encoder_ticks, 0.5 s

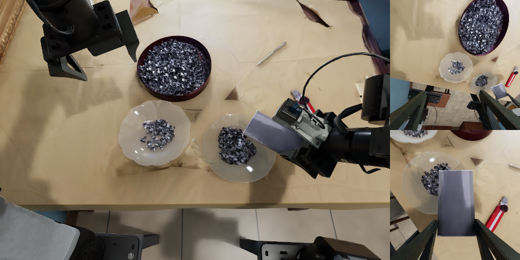R joints -8 64 40 -47 -25 -64, 234 -192 98, 35 37 -86, 85 -52 12, 66. L joints -9 100 108 -93 3 -33, 317 172 234, 8 -7 -99, 40 -91 10, 92. Camera 59 1 549, 40 3 -92, 4 -100 -2
1955,2776,2499,1517,1768,1317,66,1949,3185,3280,991,2083,1676,92

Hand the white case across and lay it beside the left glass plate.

2185,2782,2525,1615,1875,1607,60,1923,3269,3333,985,2155,1554,92
